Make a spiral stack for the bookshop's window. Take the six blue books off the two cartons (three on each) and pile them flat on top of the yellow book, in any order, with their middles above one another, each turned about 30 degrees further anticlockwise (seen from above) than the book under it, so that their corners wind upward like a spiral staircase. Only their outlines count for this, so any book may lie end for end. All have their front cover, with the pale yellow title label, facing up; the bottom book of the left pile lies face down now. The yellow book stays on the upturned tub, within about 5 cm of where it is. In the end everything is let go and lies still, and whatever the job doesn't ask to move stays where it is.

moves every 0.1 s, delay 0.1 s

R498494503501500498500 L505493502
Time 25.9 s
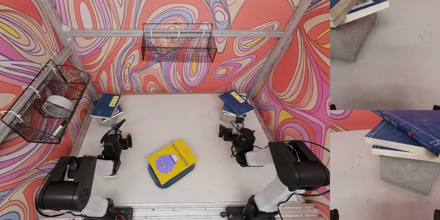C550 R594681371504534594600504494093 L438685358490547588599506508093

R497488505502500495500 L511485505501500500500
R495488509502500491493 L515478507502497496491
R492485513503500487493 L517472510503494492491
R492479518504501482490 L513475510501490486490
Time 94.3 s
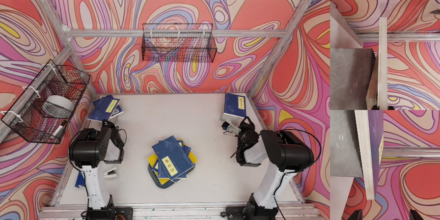C550 R616672375539504592501400504046 L414674375443502582499400501009

L502494501500502500492
L502486500
L503482499
L504479498
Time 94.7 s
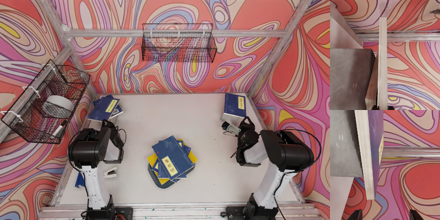C550 R616672375539504592501400504046 L414673375444503583499400503009

L506476493500500500492
L508473490
L512463486502500499492
L518455485503501499492
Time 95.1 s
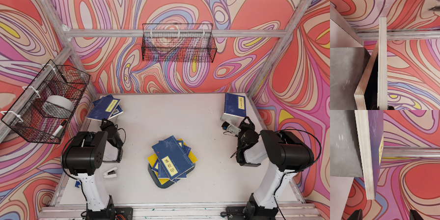C550 R616672375539504592501400504046 L416668373445506583499400506009

L522455482504508499492
L524459480504515499492
L527472478502521499492
L533478479501525499492
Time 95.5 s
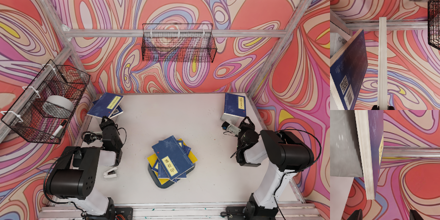C550 R616672375539504592501400504046 L423656367455504589499400504009

L536480480501528499492
L536481480501528499492
L536482480502529499492
L537485479502530499492
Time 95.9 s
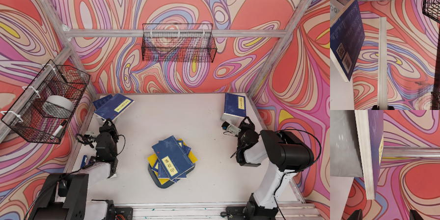C550 R616672375539504592501400504046 L432652360480505598500400506009

L537488479502530500492
L538488478502530500492
L539487478502531500492
L539487477502531500492
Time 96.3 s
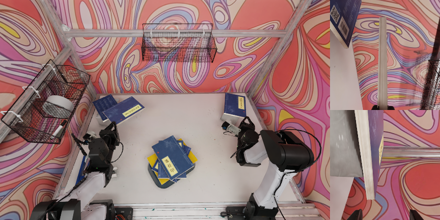C550 R616672375539504592501400504046 L441651354507507599501400507009

L539489476502531500492
L539491475502531500492
L539493474502531500492
L539492473503531499492
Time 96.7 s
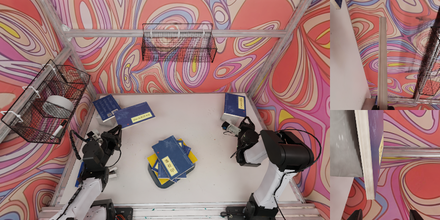C550 R616672375539504592501400504046 L450650348534508594502400508009

L539492472503532500492
L538491471503532500492
L538491470504531500492
L538490469505531500492
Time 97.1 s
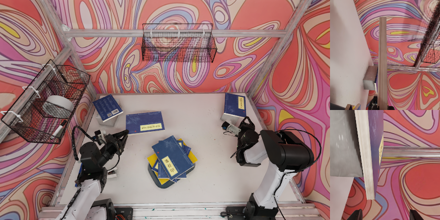C550 R616672375539504592501400504046 L460651341560510580503401510009

L538489469506531500492
L538491469505531500492
L538494469504531500492
L540495468504531500492
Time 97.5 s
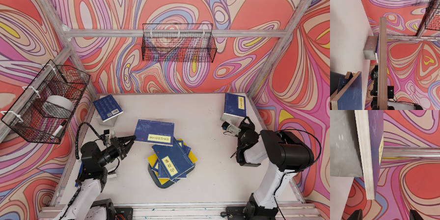C550 R616672375539504592501400504046 L470652333580509560504400508009

L537496470505528500492
L532496473505524500492
L526496478505520500492
L516494485505513500492
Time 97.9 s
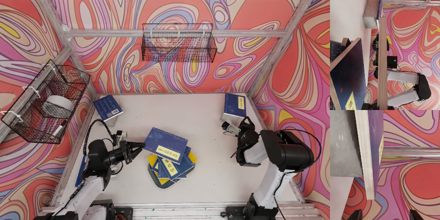C550 R616672375539504592501400504046 L480654325592509538506400507009

L513495489505508500492
L511496491505504500492
L511498491504503499492
L509501493504500499492
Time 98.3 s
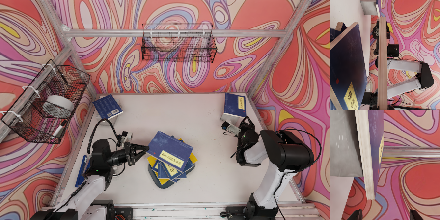C550 R616672375539504592501400504046 L483655322594508532507400506009

L507501495503499499492
L507500497503499499492
L505497499503499499492
L504498499503499499492
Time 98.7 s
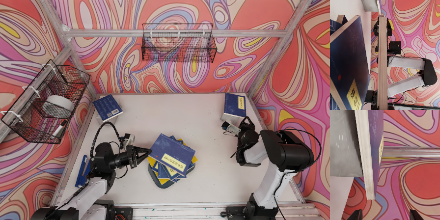C550 R616672375539504592501400504046 L486657320595508531507400505009

L504499499503499499492
L503498498
L503496499
L502494500503499499492
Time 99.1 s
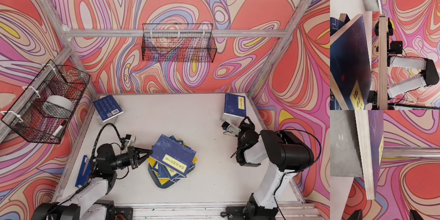C550 R616672375539504592501400504046 L486658320595508531507400504009

L502494499
L501494499
L501495499
L501495499
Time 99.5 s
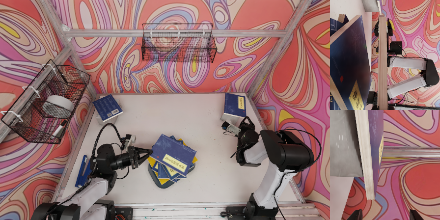C550 R616672375539504592501400504046 L487658320595508532507400504009

L501495499
L500496500
hold
hold
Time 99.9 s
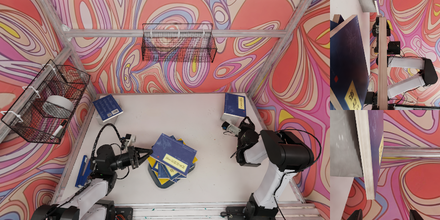C550 R616672375539504592501400504046 L487657320595506532506400502009

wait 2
R499503502500501500500 L500501500
R498505504500502500500 L500501500499500500492
R499508510500504500500 L499505500
R501507514502506500500 L499508501
R505506518502507500500 L499514501
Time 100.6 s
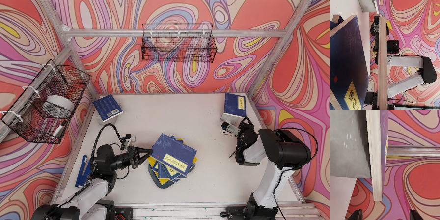C550 R617675377541505591501400505046 L487657320595507532506400502009

R510507519501508500500 L500517501
R513504516501508500500 L499519502
R513504514500506500500 L499519502
R508504509500503500500 L500516502503501499492
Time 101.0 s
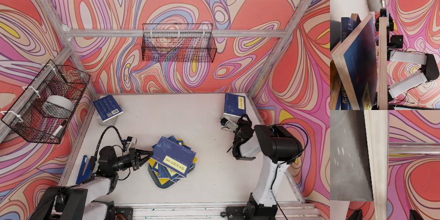C550 R619676383546503589501400503046 L487665320594509532507401507009

R504504507 L500512501505501499492
R502503505 L500508501505501499492
R502502504 L500509499
R502502503500501500460 L499508499500500500530
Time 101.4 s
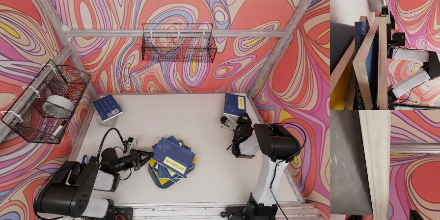C550 R620676385547503588501400502046 L487668321595506531505400502009

R502503502500501500460 L499507498499500501530
R502503501500501500475 L499506498499499501523
R502502501500501500491 L499505498
R502502501500501500491 L499505498
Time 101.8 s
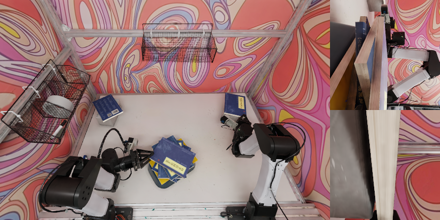C550 R620676385547502588501400502010 L487668321595505531505400502037

R501502501500501500491 L499506499
R501494499 L498506499
R502486497501500500491 L496507498
R501484495500500500491 L493504497
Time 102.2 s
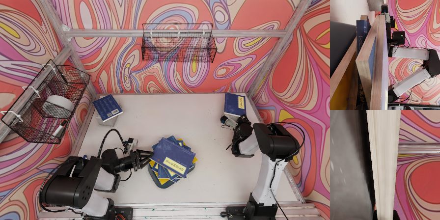C550 R620676385547502588501400502010 L487669320595506531505400502037

R500482493499500500491 L491500497500500501500
R499475492499497500491 L488498494
R498469492500494500491 L487497491
R495458493502488500491 L483497492499503500500
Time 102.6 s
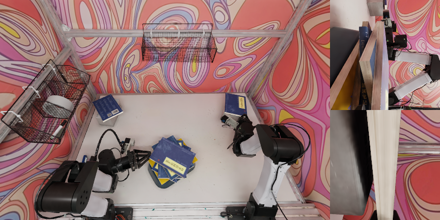C550 R621674384547506588501400506010 L483668321594506535506400499037

R489448495504484499491 L481495493499504500500
R480441495505479499491 L487496502498501500500
R473439494506477499491 L495496510497499499500
R472450493505478499491 L501500513495498499500
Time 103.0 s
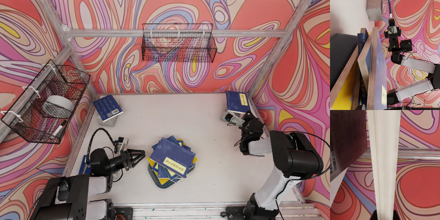C550 R619660383534505594501400505010 L477665322593506537507400497037

R467458489503477499491 L498498521495493499500
R463465485502476499491 L496493529497488498500
R466470484502479498491 L494492529498488498500
R462468481503478498491 L492492534498484498505
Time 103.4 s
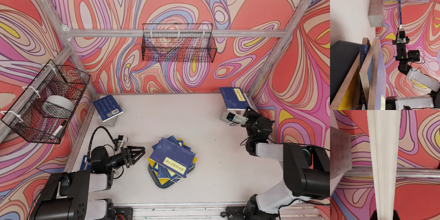C550 R611651380516506599501400505010 L477666327590506543506400502037

R459469479504476498491 L489490540499481498505
R464474480503479499491 L491491536499483499500
R461475479504478499491 L488492539499480498500
R458478477504477499491 L486493542499478498500
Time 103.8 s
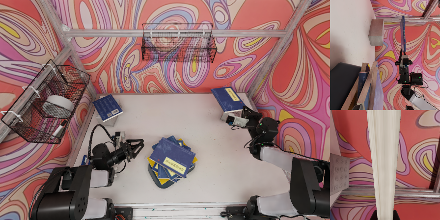C550 R602645376497506600500400506010 L474664337582506557505400503042

R464483479504480499491 L487495536499481498500
R460483477505478499491 L484495537500480499500
R456483475505476499491 L482494538500478499500
R462484477505479499491 L485495532500482499500
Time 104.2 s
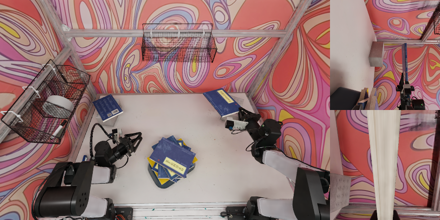C550 R593645371480506598501400507010 L470663346570507571505400505042

R457484475506477498491 L483496533501480498505
R453486474506475499491 L480498534501477498505
R459489476505479499491 L483498529501481498500
R456489474505477499491 L480495530502479498500
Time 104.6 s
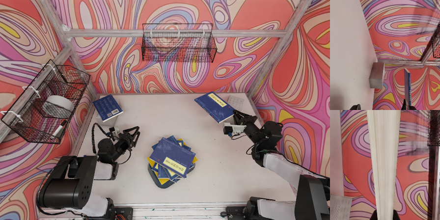C550 R583644366461506592500400506010 L466665355556508582504400507046

R455490472505476499491 L477494531502477498500
R461490475505479499491 L482495526502481498500
R459493473505478499491 L479497525502480498500
R457494471505476499491 L477499526502478498500
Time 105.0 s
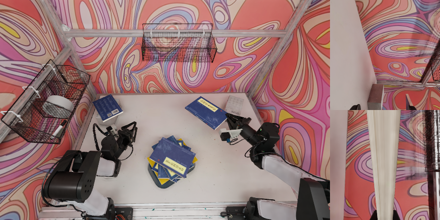C550 R573644361446505584499400506010 L461665362541507591503400506046

R462494474506480499491 L481498522502481498500
R460494472506478499491 L480498522502480498500
R458496471507477500491 L477497522503478498500
R463496474506480500491 L480498519502481498500
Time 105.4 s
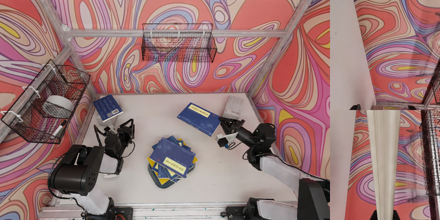C550 R563645355431505572499400505010 L456666368523507597502400506046

R461501472505478500491 L478500518502480498500
R460503471505478500491 L477500518502478498500
R465502474505480500491 L480501516502481498500
R463504472505479500491 L480502515502480498500
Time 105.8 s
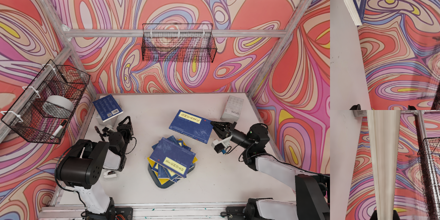C550 R552648349418504558498400505010 L451667373505506600501400506046

R462504471506478501491 L479502515502479498500
R464504472505480501491 L482502514502481498500
R464506471505480501491 L482503514502480498500
R466504472506481501491 L482505512502480499500
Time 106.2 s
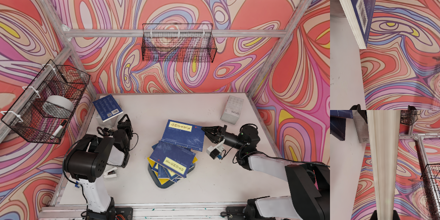C550 R542651344410503543498400504010 L446668377488505599500400505046

R468504474506482501491 L483506512502480499500
R478500479505487501491 L487504507501485498500
R482497482506489501491 L489503507501486498500
R484496484506490502491 L490503508501487498500
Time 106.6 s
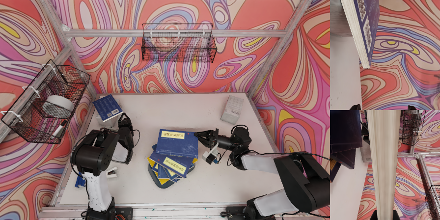C550 R534655340405503531498400503010 L442669380473504596500400504046

R482499485505490501491 L492506510500487499500
R484499486505490501491 L493509508499489499500
R488494488505492502491 L495510505498491499500
R490493489505493502491 L496510505498491499500
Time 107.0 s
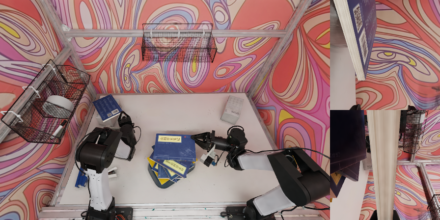C550 R530658337403503525498400503010 L440669382463502593499400501046

R492494490505494502491 L497511506498491499500
R492496489504494501491 L497512508498491499500
R493496490503494501491 L497512506497492499500
R494495490503495501491 L497511505497493499500
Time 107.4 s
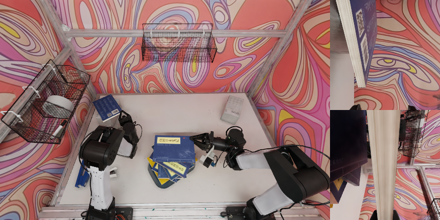C550 R529658336403503523498400503010 L439670384456501590499400501046

R495494491503495501491 L498510504498494499500
R495494491504496501491 L499510504498496499500
R495494491503496501491 L501510503497497500500
R495494492503496501491 L501509502497498500500
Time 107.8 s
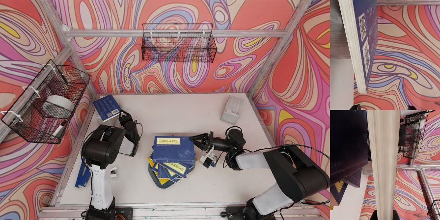C550 R529658336402502522498400502010 L439670385452501588499400501046

R496495493503496501491 L502508502
R498496495502498501491 L502509502
R499497497 L502509502
R500498499 L502508501
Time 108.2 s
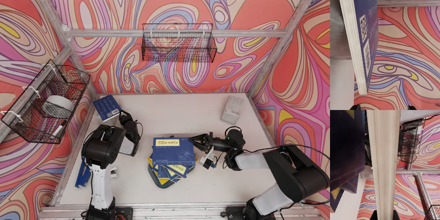C550 R528657334402501519499400499010 L439671386452502587499400501046

L501506500
L500503500
hold
hold
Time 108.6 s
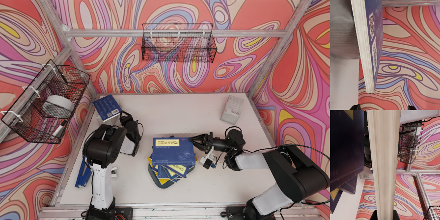C550 R528657334402501519499400499010 L439672386451503587499400503046

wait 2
R500500499499499500491 L498500502501501500500
R500500498 L496501505502501500500
R500500497 L493503509
R500500498 L492504512503501500500
R501508496498499500491 L489503516503501500500
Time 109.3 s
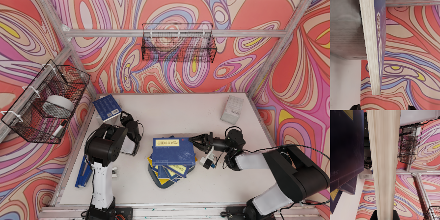C550 R528657334402501518499400499010 L438675387451504587499400504046

R501515495496500499491 L488503519502502501500
R501522495497500499491 L490501519502502501500
R501527498497500499491 L492500517501503501500
R499528501 L496500512501503501500
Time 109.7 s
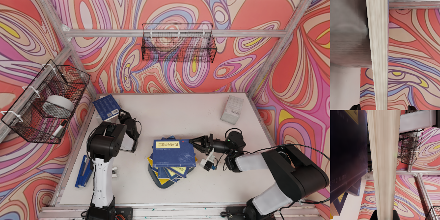C550 R528661332402502518499400501010 L434676393450502586498400501046

R498524502500499500491 L498500508500503502500
R498516502 L499501506
R498511501503499501491 L499501505
R498505500503499501529 L499500504500501502460
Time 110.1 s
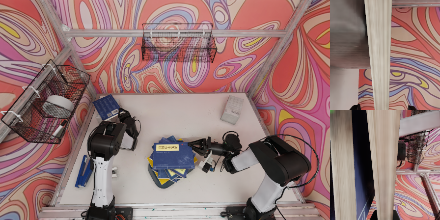C550 R528667333402502518498400502010 L434677395451502587498400501046

R499505500502499501529 L498499503500501501460
R499504500500499500522 L498499502500501502474
R499507500 L498500501499501501491
R499509500 L498501501499501501491
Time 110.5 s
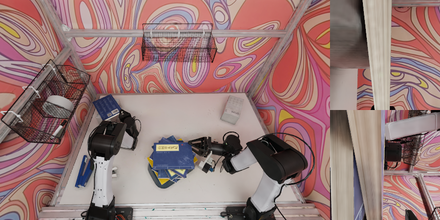C550 R528666333402500518500400498038 L434676395451501587499400500010

R499509501 L498501500499501501491
R502506501498500499500 L498493500500501501491
R505501501 L498485499501501500491
R509498501 L500484496500501500491
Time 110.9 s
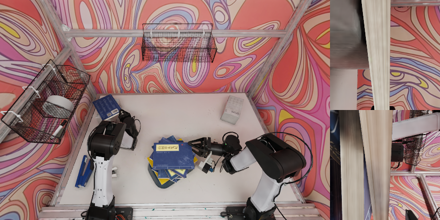C550 R528667333401500517500400499038 L434676395451501587499400500010

R511498500 L501483494499501501491
R516497499 L501480493498502503491
R518496497 L501478494497503506491
R522495494 L503472496497505510491
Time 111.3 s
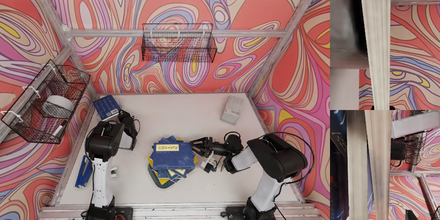C550 R531667333401500517500400500038 L433675394453504588501400505010

R524494493 L504467497496507513491
R528492495500503499500 L508461495496510517491
R530489497499505498500 L511455493497512520491
R536488500499510497507 L512453491498513522491
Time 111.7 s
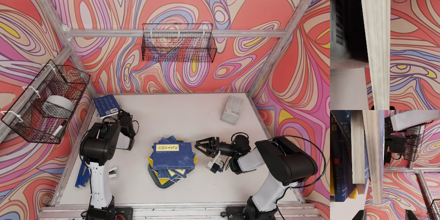C550 R538665333402500520500400499038 L434673393459507591513402514010

R540489502498512497507 L513455489498513523491
R531497501497510497500 L511461491500510518491
R528501502496509498500 L511463489500510519491
R527502502495508498500 L512463487500511521491
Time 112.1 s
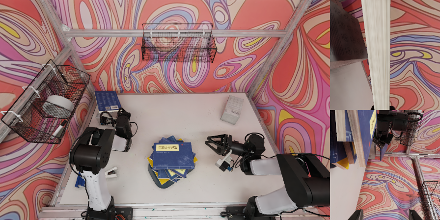C550 R550659335405502532498400498044 L438666390470507595534408518010

R523502502496507498500 L513462483500513523491
R517502501497505498500 L514458483501514525491
R507505499498502499500 L515458483503514526491
R504505499 L516461482503514526491
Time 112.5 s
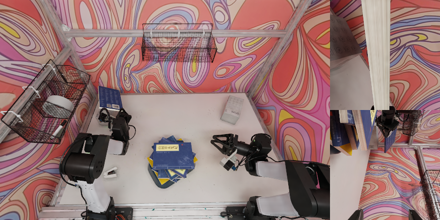C550 R556659336408503538497400501044 L440662386480509598553417519010

R503502499 L516464482503514526491
R503502499 L516465481504514527491
R503502499 L516465481506515527491
R503502499 L516465481507515527491
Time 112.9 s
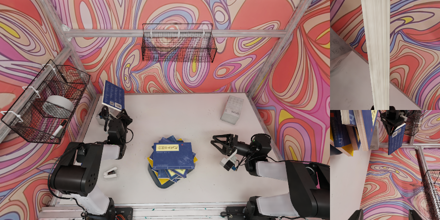C550 R556659336408504538496400501044 L445658380494510599576435511010

R502502499 L517466481507515527491
R501502499 L517466480508515527491
R500502498 L517467480510515527491
L517469479510515527491
